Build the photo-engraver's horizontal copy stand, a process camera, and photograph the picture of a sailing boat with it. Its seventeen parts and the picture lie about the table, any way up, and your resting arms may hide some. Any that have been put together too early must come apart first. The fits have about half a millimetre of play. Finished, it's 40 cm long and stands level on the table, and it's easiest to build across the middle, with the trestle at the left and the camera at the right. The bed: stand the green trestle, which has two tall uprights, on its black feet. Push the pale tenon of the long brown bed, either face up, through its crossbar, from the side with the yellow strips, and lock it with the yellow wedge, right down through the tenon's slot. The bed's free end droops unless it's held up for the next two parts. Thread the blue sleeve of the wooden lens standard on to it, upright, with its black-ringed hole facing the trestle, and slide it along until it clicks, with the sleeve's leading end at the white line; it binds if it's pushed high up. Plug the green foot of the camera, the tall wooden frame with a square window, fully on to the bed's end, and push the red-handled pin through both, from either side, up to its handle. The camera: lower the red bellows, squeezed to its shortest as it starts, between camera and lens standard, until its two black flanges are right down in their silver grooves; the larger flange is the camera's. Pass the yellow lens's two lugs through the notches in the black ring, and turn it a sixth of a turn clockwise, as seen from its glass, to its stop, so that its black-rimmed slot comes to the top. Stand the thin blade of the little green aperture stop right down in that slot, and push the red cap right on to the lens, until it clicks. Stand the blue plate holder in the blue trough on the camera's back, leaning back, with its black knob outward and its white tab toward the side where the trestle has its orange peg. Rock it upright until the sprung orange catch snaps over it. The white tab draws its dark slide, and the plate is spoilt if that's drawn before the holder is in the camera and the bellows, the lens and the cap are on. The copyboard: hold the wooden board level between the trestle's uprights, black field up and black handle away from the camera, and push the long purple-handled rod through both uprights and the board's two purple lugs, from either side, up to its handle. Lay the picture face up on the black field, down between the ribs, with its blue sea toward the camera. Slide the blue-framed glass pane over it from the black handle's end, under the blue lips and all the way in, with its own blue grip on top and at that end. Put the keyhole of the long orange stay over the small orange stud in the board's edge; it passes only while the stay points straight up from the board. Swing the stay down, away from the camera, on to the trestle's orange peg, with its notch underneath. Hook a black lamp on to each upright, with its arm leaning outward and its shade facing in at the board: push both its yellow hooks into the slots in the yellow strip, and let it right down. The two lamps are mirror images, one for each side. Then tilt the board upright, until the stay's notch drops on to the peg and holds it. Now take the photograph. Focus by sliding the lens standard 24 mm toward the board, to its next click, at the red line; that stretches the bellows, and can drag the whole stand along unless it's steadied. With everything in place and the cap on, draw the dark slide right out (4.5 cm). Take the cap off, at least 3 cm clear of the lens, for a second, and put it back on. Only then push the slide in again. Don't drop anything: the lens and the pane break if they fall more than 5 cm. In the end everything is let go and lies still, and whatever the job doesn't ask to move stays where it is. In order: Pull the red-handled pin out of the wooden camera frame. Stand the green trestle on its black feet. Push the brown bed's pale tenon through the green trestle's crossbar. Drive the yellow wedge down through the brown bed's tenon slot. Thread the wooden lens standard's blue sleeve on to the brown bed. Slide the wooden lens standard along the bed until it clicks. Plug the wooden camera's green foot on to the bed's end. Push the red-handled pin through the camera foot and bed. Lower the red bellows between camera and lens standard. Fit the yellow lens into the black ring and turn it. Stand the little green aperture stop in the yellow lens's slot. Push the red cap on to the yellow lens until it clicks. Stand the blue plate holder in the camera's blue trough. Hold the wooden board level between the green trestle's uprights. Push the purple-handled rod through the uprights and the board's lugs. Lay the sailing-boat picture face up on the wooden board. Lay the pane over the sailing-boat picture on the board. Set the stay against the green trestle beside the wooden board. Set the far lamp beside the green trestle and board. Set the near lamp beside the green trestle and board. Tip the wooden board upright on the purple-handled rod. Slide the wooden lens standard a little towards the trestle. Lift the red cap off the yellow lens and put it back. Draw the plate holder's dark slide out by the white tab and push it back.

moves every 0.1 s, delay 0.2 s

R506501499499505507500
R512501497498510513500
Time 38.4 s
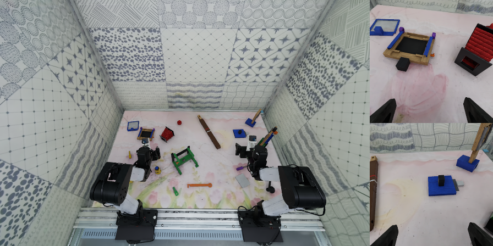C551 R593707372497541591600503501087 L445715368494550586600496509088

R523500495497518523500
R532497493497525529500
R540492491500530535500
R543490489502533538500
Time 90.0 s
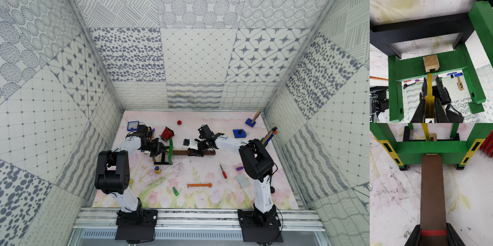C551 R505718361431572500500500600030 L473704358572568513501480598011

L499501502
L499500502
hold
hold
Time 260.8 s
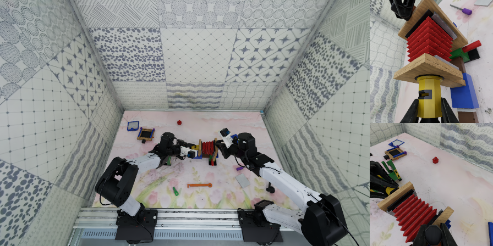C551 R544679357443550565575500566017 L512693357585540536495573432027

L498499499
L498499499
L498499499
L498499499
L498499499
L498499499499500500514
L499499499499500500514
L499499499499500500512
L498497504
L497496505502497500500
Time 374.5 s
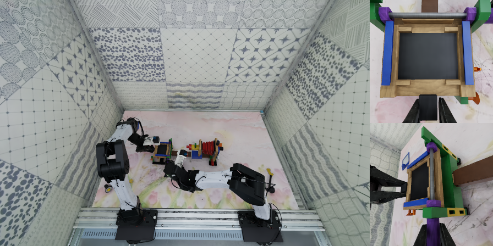C551 R475705342453549573570572497014 L450708360552586499495502400023

R501499498500500500514 L501502502501500500514
R501500498500500500514 L500501502501500500514
R501499499500500500512 L500501504502500500508
L500501508504500500500
L500501508504500500500
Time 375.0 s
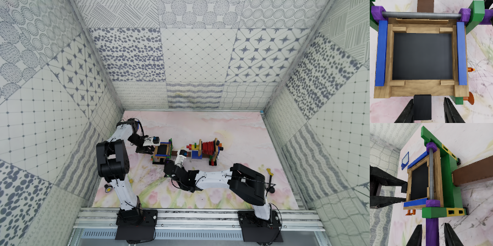C551 R475705342453549573570571497027 L450708359552585496495498400037

R500498499 L500501508504500500500
R506495494500502501500 L496493503502499500500
R512493488500503500500 L492484498500499500500
R522478495500507501500 L482469497499491500500
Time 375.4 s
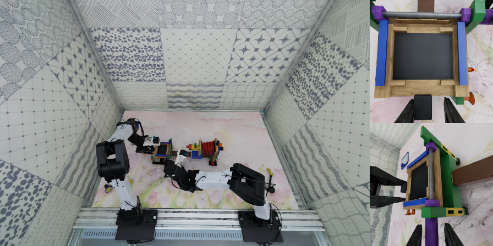C551 R476705341453550573571571497027 L450708359552586496495499400037

R527464502501510502500 L473454499500484501500
R533450516502514504500 L472452497501476501500
R538444526503517505500 L476453496503472501500
R542446535503519505500 L486464493503478501500
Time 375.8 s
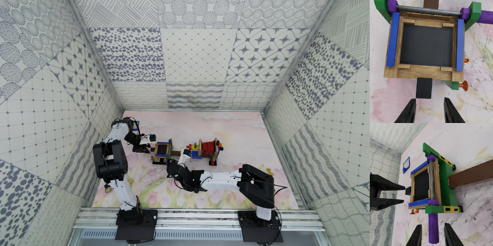C551 R482694340456548576568573494027 L443701359551586501508496400037

R542445540504521506500 L492476491502484500500
R543443538504520507500 L496487494501491499500
R544442535504520507500 L498492498502495499500
R548442531504519506500 L499491500503497500500
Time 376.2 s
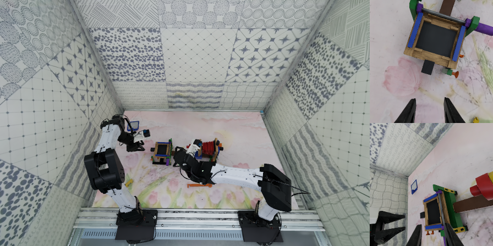C551 R495677352468542585561577485027 L439694356549586511526497403037

R550443529505519506500 L500491500504498500500
R554447525504519505500 L500491501504499500500
R556450522503518505500 L499491501504499500500
R560458520501517502500 L499491502504499500500
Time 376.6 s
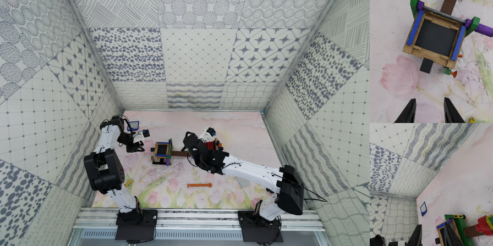C551 R510658362482535592552583479027 L439694356549586510528496404037

R563465518499515500500 L499493502503499500500
R564492517493511494500 L500497502
R563515515487507490500 L501499502
R554542510480501487500
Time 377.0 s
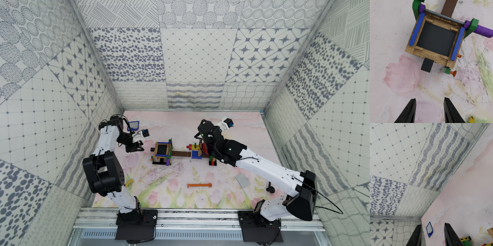C551 R531645368497534594546584471027 L439691356548586514528499404037

R546561505474496485500
R540574497470494485540
R538577492469493487540
R537575483468493491540
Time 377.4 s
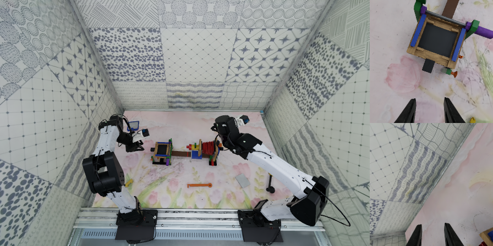C551 R551657372507551586553570453046 L439691356549586514529500404037

R538572478467493494520
R537567470467494497511
R537564464467494500500
R534562455466495504500
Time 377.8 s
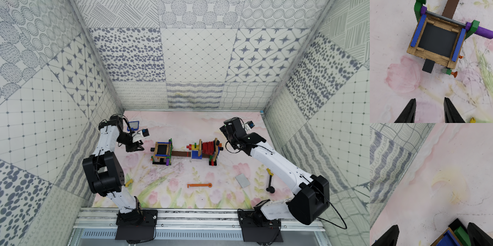C551 R567678367511575565559548435086 L439691356549586514529499404037

R532559449465496506500
R527553442465497511500
R523549436464498514500
R517543428464501518500
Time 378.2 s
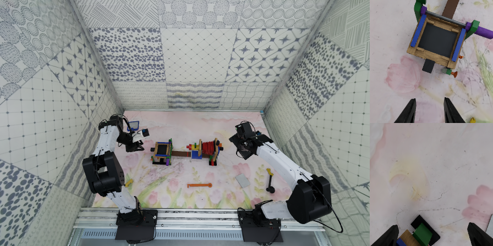C551 R581696354508592538557527422086 L439691356549586514529499404037

R511538424464503521500
R504528429469505522500
R499520436472506522500
R496512452480505518500
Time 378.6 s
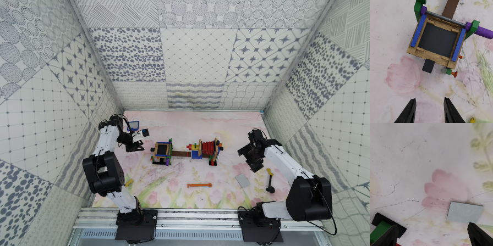C551 R589708334492599507548509413086 L439691356549586514529499404037

R496508465485504513500
R494504477490502509500
R494501484493501506500
R494500488494500504500
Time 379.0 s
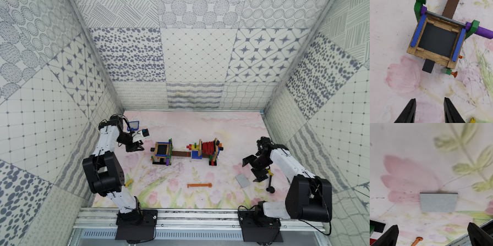C551 R590712324480598494541503409086 L439691356549586514529499404037

R494501489494500503500
R495501489494500503500
R495501490494500503500
R496501491495500503500
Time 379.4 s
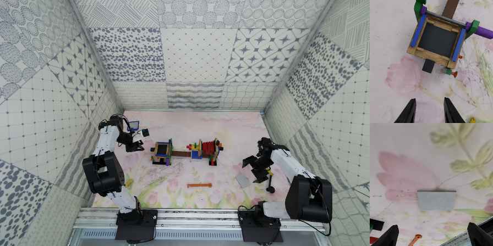C551 R589711323479598494542503409086 L439691356549586514529499404037

R497502493496500502500
R498502496497500501500
R500502498
hold
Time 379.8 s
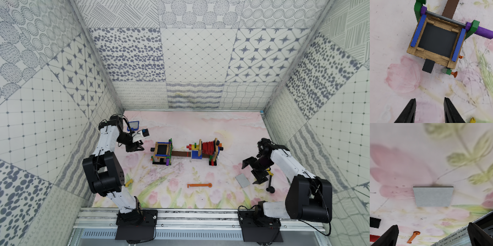C551 R588711321477597490542501409086 L439691356549586514529499404037

hold
hold
hold
R497511505503501500500
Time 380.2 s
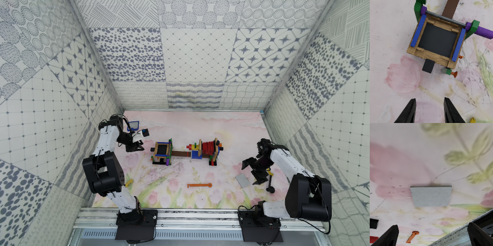C551 R588712321476597489542500409086 L439691356549586514529499404037

R495521508504502500500
R495521509505502500500
R494520510505502499500
R494518511505501499500
R494518508504501500500
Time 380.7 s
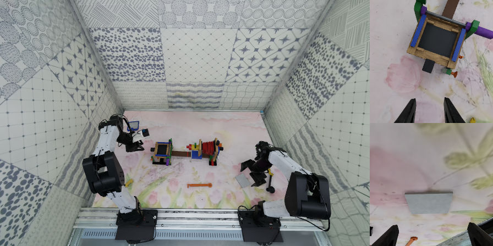C551 R587718320476597490541500409086 L439691356549586514529499404037

R496514507503501500500
R497510506503501500500
R497508505
R496509502501501500500
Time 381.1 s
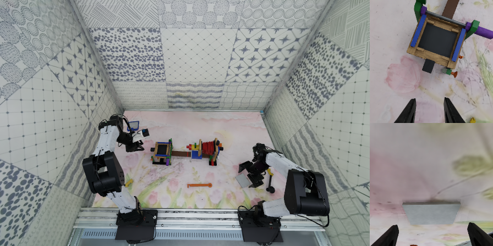C551 R586722320476597490541501409086 L439691356549586514529499404037

R496509500
R496508500500501500500
R496508500
R497506501
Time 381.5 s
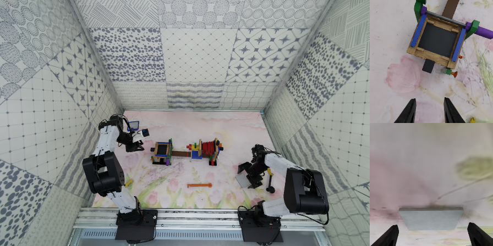C551 R585725319476596489542500409086 L439691356549586514529499404037

R498504503
R498502504
R498501505
R498501504
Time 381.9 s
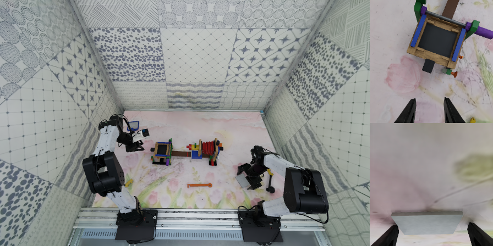C551 R585726318476596489542500409086 L439691356549586514529499404037

R498501504
R499501503
hold
hold
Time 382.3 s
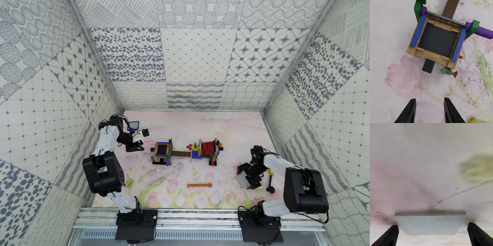C551 R585726319476597490541501409086 L439691356549586514529499404037

hold
hold
R500500499499499500460
R500500499499499500460
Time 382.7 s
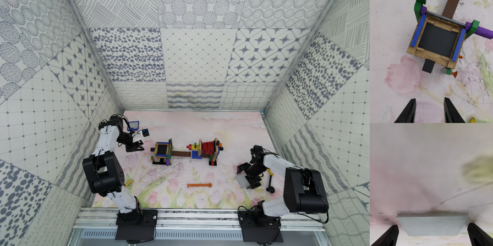C551 R585726319476597491541501409086 L439691356549586514529499404037

R500500499499500500460
R500499500499500500460
R500499500499500500460
hold
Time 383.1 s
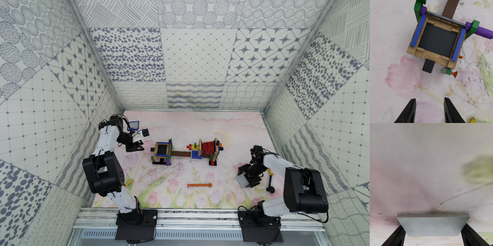C551 R585726319476597490541501409069 L439691356549586514529499404037

hold
hold
hold
hold
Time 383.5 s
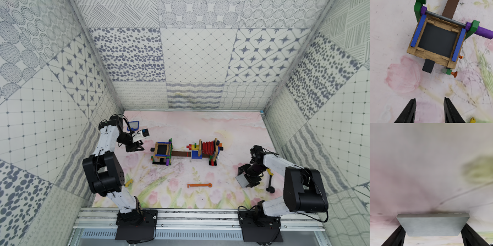C551 R585726319476596490541500409069 L439691356549586514529499404037

hold
R499491504502500500490 L509495505505503497500
R498483507504499501490 L517490509509506495500
R493477534515498503490 L534479514515512492500
R489473560527497505490 L548470517521517489500
R483467580537496507490 L559459515526521487500
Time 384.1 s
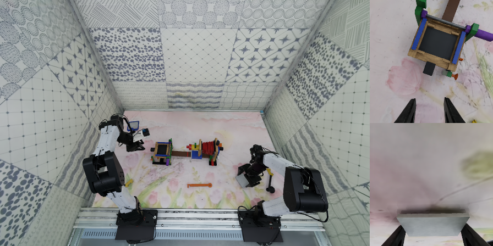C551 R584724321475596490541501409069 L442690358552584515526502403037

R480463591542495508490 L563450512530523485500
R476455593545493509490 L565444506532524484537
R474448594547492510490 L565444501531525483537
R472440589548491510490 L564444494530525482519
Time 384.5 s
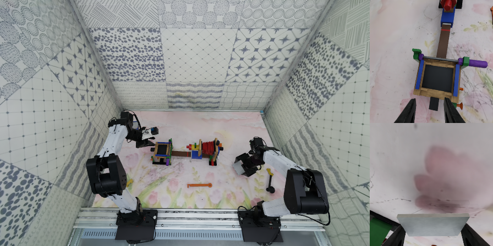C551 R579717342469593519544531416069 L461681361566573519505521402054

R471433586548490510490 L562444488529525481500
R469424580549489509490 L559443481529526480500
R468417576550488509490 L557442475528526480500
R466411566550487509490 L553444468527526480500
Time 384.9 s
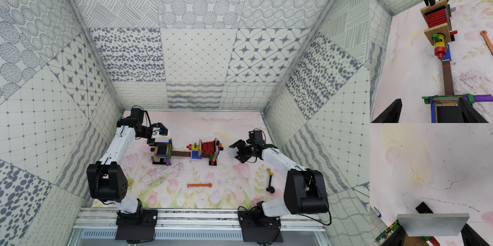C551 R571704363459578548546563437069 L481667358581556515487544411073

R465406559550486509490 L550445464526526480500
R460400546551483510490 L541451464523523481500
R457395535552480510490 L533456466520521483500
R450398514552475510490 L521467474515515488500
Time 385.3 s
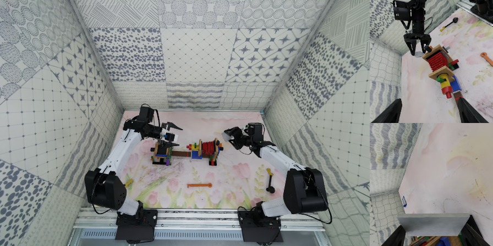C551 R561686379447552567545584471069 L497653348592538502475564428073

R445401498552471510490 L514475480512511491500
R441414475549466509490 L507482488509506494500
R439425459546462508490 L504484492508504495500
R444439442543460506490 L501486494508502496500
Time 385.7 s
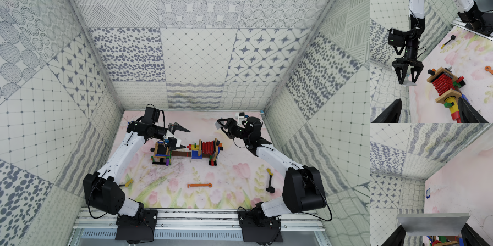C551 R545665381426520564538591515069 L503648342595531493472571436073

R448453431541459505490 L501488495507502496500
R457466423539459505490 L501488495507502497500
R464471418539459505490 L501490495506502497500
R474476425536464505490 L500492496505501498500
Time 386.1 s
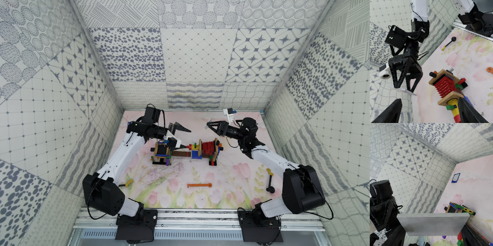C551 R526654365405501532518583552069 L503647341595529493473573438073

R482480433533470505490 L500494498503501498500
R491485451526479505490 L500498499
R496488465520486505490
R501488479516493504490 L500503501
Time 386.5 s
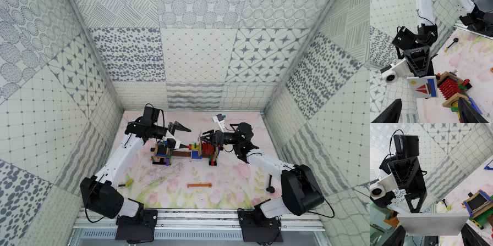C551 R517652345400495498495570571069 L503644340596527493474577442073

R502488487513496504490 L500502501
R503488491511499504490
R503488493510499504490
R503488493510500504490
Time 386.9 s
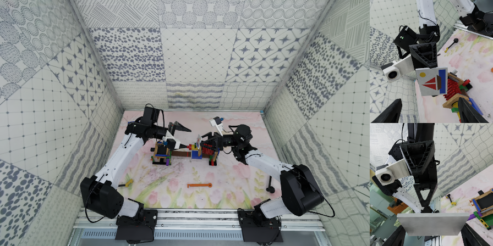C551 R516652342401494492490567574069 L503644340596527493474577442073

R503488494510500504490
R503489495509500503490
R502490496507500503490
R502492497505500502490
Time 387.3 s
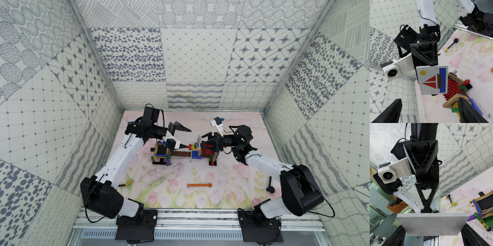C551 R516651341401493491489563576069 L503644340596527493474577442073

R501496499
hold
hold
hold
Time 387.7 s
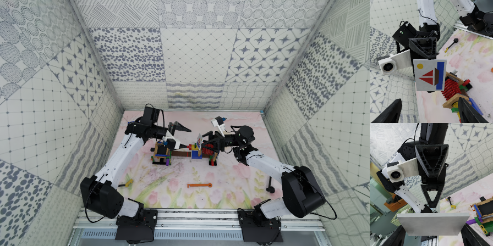C551 R517648340401492490487559580069 L503644340596527493474577442073

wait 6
L511499503502498500500
L520499506503497499500
L520500506503496499500
L518501506503495500500
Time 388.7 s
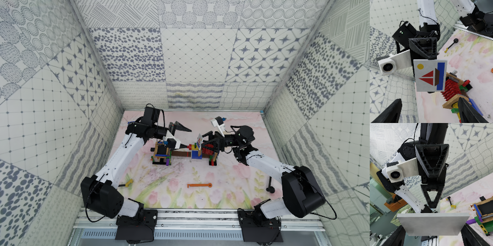C551 R517649340401492490487559579069 L506645340596527492474577441073

L515500506503495500500
L515499503503497500500
L511499503503497500500
L508500503502497500500
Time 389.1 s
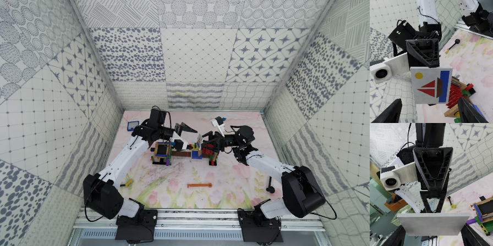C551 R517649340401492490487560579069 L512647340596527493474577441073

L507502502
L507503500501498500500
L508503500
L508503500501499500500
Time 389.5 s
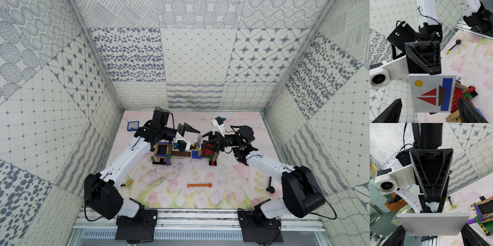C551 R517649340401492490487560579069 L514647340596527493474577441073

L506502500
L504501502
L502502503
L502502503501498501500
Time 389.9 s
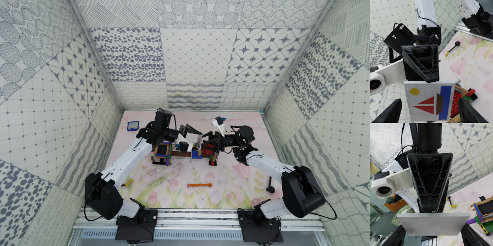C551 R517649340401492490487560579069 L516648338596526491474577441073

L501502503501498501500
L501502503
L501501503
L501501502
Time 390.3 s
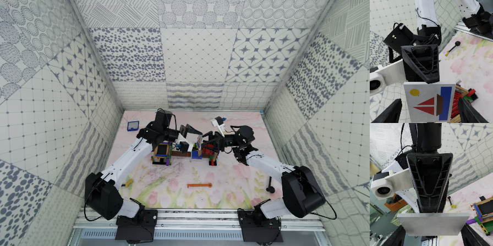C551 R517649340401492490487560579069 L516648339596527492474577441073

hold
hold
hold
hold
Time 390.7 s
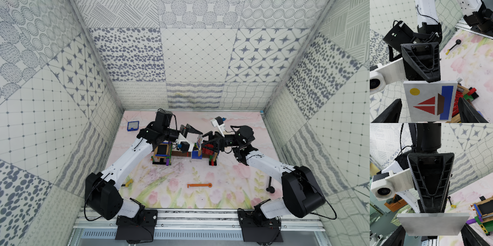C551 R517649340401492490487560579069 L516648339596527493474577441073

hold
L500500500500500500460
L500500500500500500460
L500500500500500500460
L500499500501500500460
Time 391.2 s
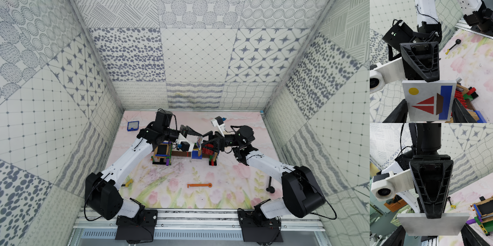C551 R517649340401492490487559579069 L516648339596527494474577441055

L500499500501500500460
hold
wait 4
R500501500500500500514
R500501500500500500513
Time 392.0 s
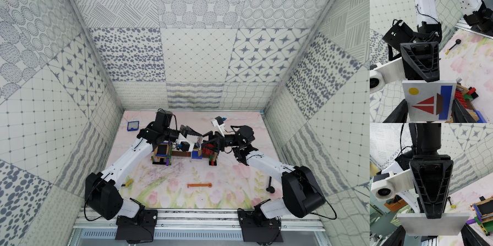C551 R517649340401492490487559579069 L516648339596527494474577441055

R500500500500500500512
hold
hold
hold
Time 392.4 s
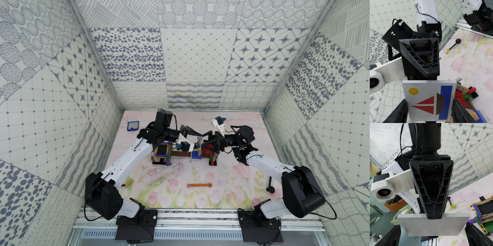C551 R517649340401492490487559579080 L516648339596528494474577442055

R509502501501501500500
R517505502503501500500
R511520494507505497500 L500500500
R501531485511508495500
R490544469516507490500 L500500500499500500490
R484552463519506486500
R488561460521504482460
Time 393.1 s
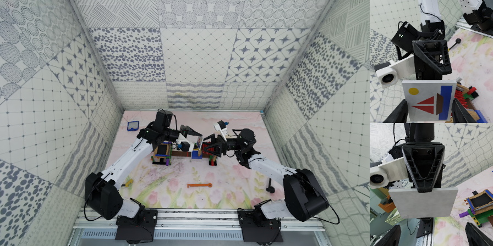C551 R519657336400497494494556583080 L516648339596528494474577442055

R493567459522503479460 L500501500498499501490
R502571458524500476473 L498506504492495504490
R508572457525497475493 L496511509486491506490
R519574466526494472500 L492519516478484510490
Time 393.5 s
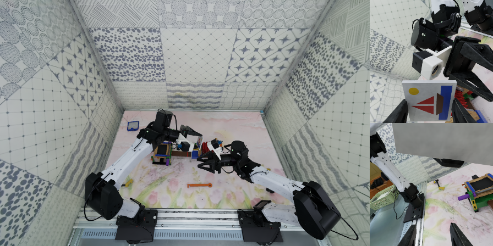C551 R515675320401516496502540592038 L516649340596528494474576441055

R527578473526493469500 L488525522471479514490
R537576490525492468500 L484531527466473516490
R544573500523491467500 L479534530463469518490
R544560507518492471500 L473536529462466518490
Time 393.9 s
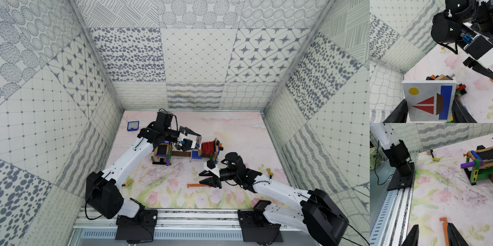C551 R520697311410544497504517599035 L515654343593538501477559422055

R541550508513492474500 L471536527462465518490
R530532505508493482500 L467536524463464517490
R520518505505495489500 L466536521464464517490
R510506504503497495500 L463536518466462517490
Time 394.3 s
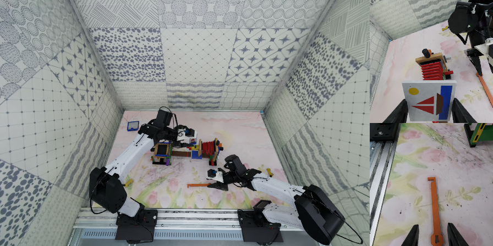C551 R533713313425566499502503600035 L508663350582556512497525403055

R504500503502498498500 L461535516467462517490
R500498501 L458533513468460518490
R499497501 L455532511469460518490
R499497501 L453530507471459519490
